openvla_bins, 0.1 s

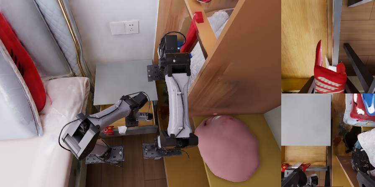R 96 -86 688, -3 2 100, 100 -9 3, 92. L -49 164 874, 1 48 88, 7 87 -48, 41. Camera 903, -2 -47 -88

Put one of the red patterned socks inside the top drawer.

128 128 128 128 128 128 255 127 121 132 128 128 128 0
